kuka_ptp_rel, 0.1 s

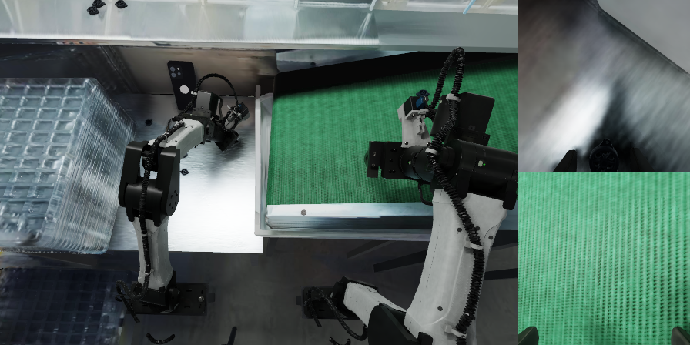R joints -14 76 98 -83 -7 -11, 276 -277 312, 49 0 -87, -1 -100 -1, 94. L joints -9 128 88 -23 22 36, 496 82 16, 36 -44 -83, -77 -63 0, 38. Camera 7 -5 843, 40 0 -92, 2 -100 1

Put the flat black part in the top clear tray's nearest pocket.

L: PTP_REL {A1 0.02, A2 0.03, A3 0.18, A4 0.22, A5 -0.12, A6 -0.11}
L: GRIP(34.5)
